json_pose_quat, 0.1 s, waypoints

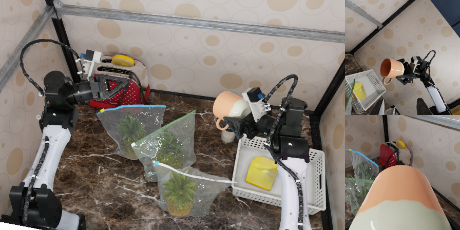R 357 -174 404, 59 73 -33, 79 -62 4, 89. L 336 173 492, 39 -92 9, -60 -18 78, 37. Camera -286 -74 1168, 61 10 -79, 17 -99 1
{"right": {"position": [0.357, -0.174, 0.404], "rotation": [0.237, -0.729, -0.368, -0.526], "gripper": 0.089}, "left": {"position": [0.336, 0.173, 0.492], "rotation": [0.634, 0.669, -0.093, 0.378], "gripper": 0.037}}

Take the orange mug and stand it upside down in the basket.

{"right": {"position": [0.355, -0.232, 0.389], "rotation": [0.165, -0.786, -0.345, -0.486], "gripper": 0.049}, "left": {"position": [0.340, 0.178, 0.489], "rotation": [0.628, 0.673, -0.083, 0.382]}}
